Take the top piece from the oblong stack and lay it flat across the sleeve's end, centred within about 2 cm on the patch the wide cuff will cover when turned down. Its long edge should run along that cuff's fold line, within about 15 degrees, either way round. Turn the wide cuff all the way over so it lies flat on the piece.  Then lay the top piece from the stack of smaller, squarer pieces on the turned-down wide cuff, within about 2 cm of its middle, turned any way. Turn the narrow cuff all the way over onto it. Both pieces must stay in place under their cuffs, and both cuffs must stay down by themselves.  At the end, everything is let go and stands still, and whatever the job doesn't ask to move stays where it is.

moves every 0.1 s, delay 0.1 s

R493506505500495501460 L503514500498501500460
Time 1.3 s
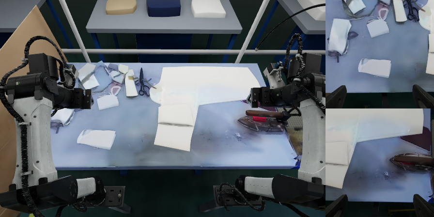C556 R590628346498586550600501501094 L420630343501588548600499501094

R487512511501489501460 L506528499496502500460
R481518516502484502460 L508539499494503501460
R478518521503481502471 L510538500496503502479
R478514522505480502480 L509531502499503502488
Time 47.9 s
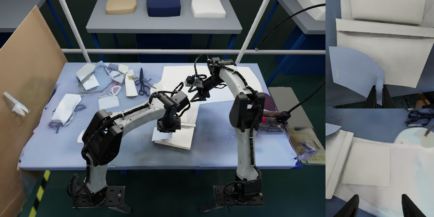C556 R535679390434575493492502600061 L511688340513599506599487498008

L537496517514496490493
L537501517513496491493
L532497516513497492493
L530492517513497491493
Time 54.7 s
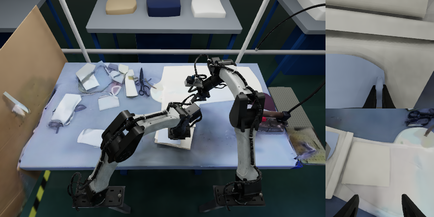C556 R535679390434575493492502600061 L519699339509599508600491501008

L506482505504500496493
L506483505505500496493
L506484505504500496493
L506485505504500495493
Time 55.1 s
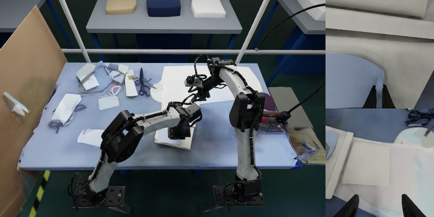C556 R535679390434575493492502600061 L519698339509599508600491501008

L505488505504500496493
L504493504503500497493
L503499503
L502502502
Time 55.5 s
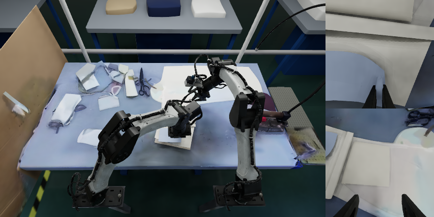C556 R535679390434575493492502600061 L520694339512599510599488501008

L502503502
L501503502
L501503501
L500503500
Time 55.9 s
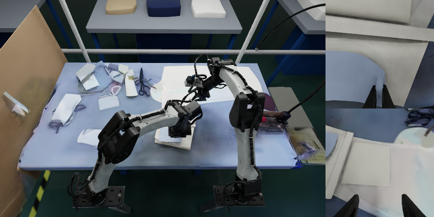C556 R535679390434575493492502600061 L521694340513599511599487501008

L499503500
L498503499
L498503499
L498503499
L504504503502499499493
L509504506503499497493
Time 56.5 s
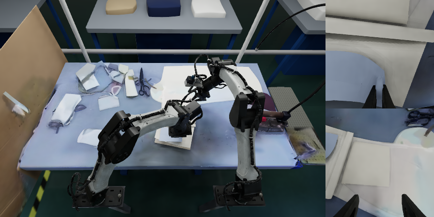C556 R535679390434575493492502600061 L521694340514598512599486500008

L511504507504499496493
L510507506504499496493
L508509505503499497493
L507510505503498497493
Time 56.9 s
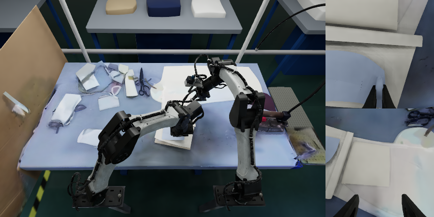C556 R535679390434575493492502600061 L524695342518597516598482499008

L506508504502498498493
L503511503
L501513502
L500515501
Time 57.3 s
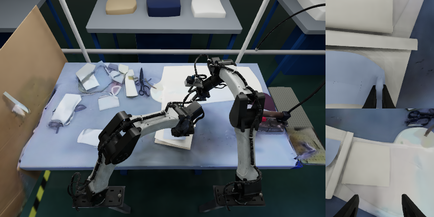C556 R535679390434575493492502600061 L526695343521596518598479500008

L499514500
L499512500
L499512500
L498512499
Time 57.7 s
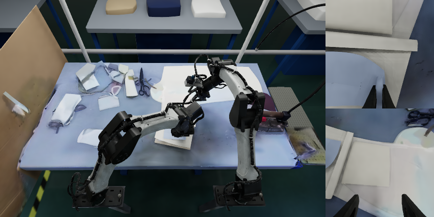C556 R535679390434575493492502600061 L526696343521596519598479500008

L498512499
L498512499
L498510499
L499507499
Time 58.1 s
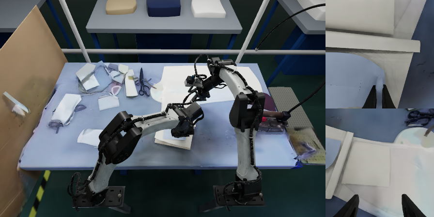C556 R535679390434575493492502600061 L526697343520596518598479500008

L499503499
hold
hold
hold
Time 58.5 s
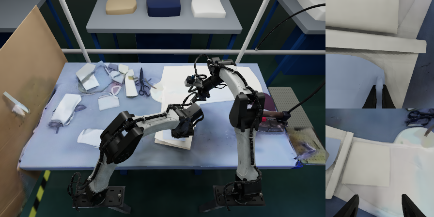C556 R535679390434575493492502600061 L526698343519596518598480501008

R500500500500500500464 L501496500500500500517
R500500500500500500464 L503493500500500500517
R500500500500500500481 L499478498500500500514
L494464498
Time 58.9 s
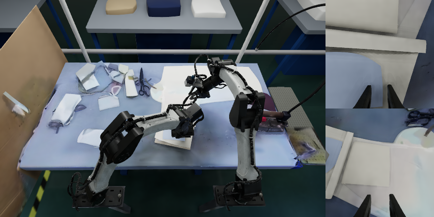C556 R535679390434575493492502600026 L526698343519596518598480501023

L495464499
L491453499
L486442499503501497500
L483432499504501497500
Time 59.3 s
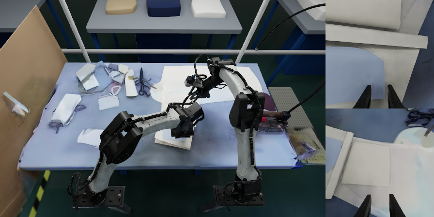C556 R535679390434575493492502600026 L523695341516597516599483501024

L474433501505502497500
L465441503506503499500
L455453504506504501500
R495504501499500503500 L448466502506505504500
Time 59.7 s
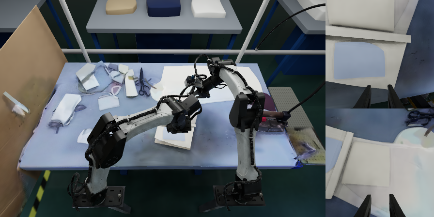C556 R535679390434575493492502600026 L517679342520596521598480500024

R490508503499500507500 L445476500505507506500
R485512504499501510500 L445480500505508506500
R479517505498501514500 L446480501506508505500
R475521506498501516500 L446479501507508504500
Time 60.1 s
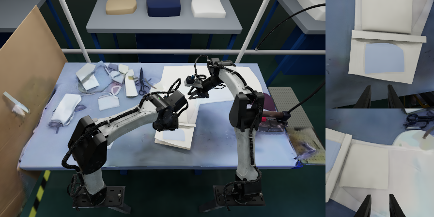C556 R533682390430571493492502600026 L501676342514596523599486496024

R472520508498501518500 L448478501508508504500
R470520508499501519500 L449478501508509504500
R468518508499501520500 L450479502508509504500
R467517507499500520500 L450481502508509504500
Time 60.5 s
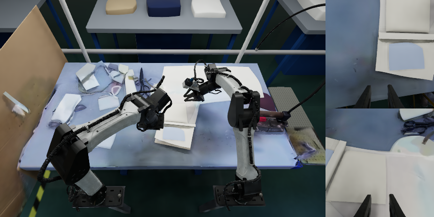C556 R527689392420560494494503600026 L486673342512596527599490491024

R472518507499500518500 L450481502508509504500
R476520506499500515500 L451481501508509504500
R481520504499500513500 L455482501508509504500
R485515502500500510500 L467485500507509503500
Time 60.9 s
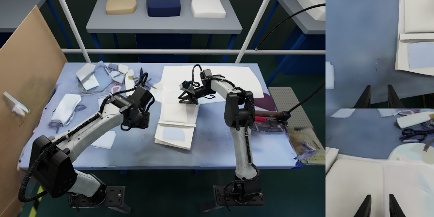C556 R521694394413550494494503600026 L473670343509595531599494487024

R489512500500500507500 L473486499506508503500
R491509499500499505500 L477488499505508502500
R492509498500499504500 L477487499505507501500
R493511497499499503500 L479487498505506501500
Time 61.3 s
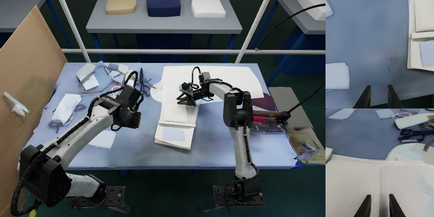C556 R520698395411545495495502600026 L463669344507594534598499483024

R494510496499499503500 L484487498505506500500
R494510495498499503500 L488489497504506499500
R494510494498499503500 L489490497503505499500
R494510495498499503500 L491489498503505499500
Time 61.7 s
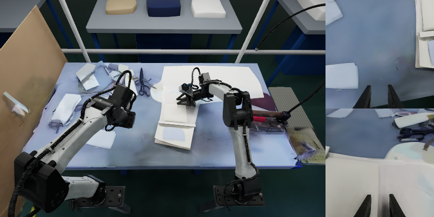C556 R520699396411545495495501600026 L458668344506593536598501481024

R494509495498499502500 L492489497504504498500
R494509495498499502500 L491489497504504498500
R494507494498499502500 L494489496503504498500
R494507494498499502500 L497489498503504497500
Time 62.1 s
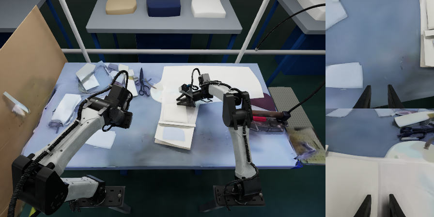C556 R520700396411545495495501600026 L455668344504593537598503480024

R494507494497499502500 L500490497503504497500
R495507494497499502500 L501490497503503497500
R495507494497499502500 L501490497503503497500
R495507494497499502500 L501490497503503497500
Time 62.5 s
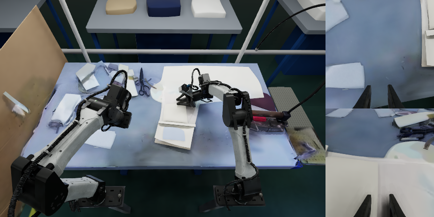C556 R519700396410544495495501600026 L455667344505593537598504479024

R495507494 L501491498502502497500
R496507495 L501495498
R497507496
R499507497
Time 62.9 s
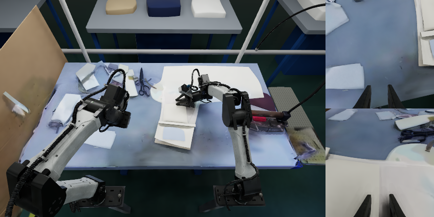C556 R518700395409541494494502600026 L455665343508592539597502477024

R500507498
R501507498
R501506498
R501506498
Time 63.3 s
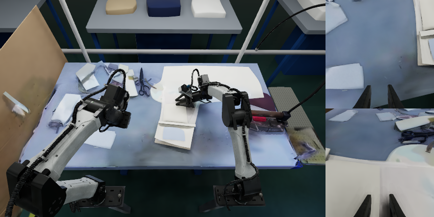C556 R518700395409541494494502600026 L455665343508592538597501477024

R501506498
R501506498
R501506498
R501506499
R501505499
R501505498
R501505498
R501505498
R501505498
R501505498
R501505498
R501504498
R501504499
R501505498
R501505498499500498474
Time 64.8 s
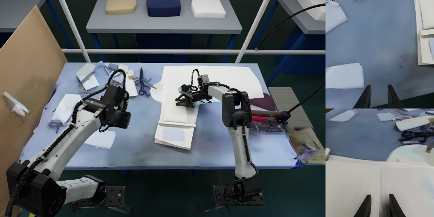C556 R518700395409541494494502600026 L455665343508592538597501477024

R501505498499500498474
R502504501501500498490
R503504503
R503504503
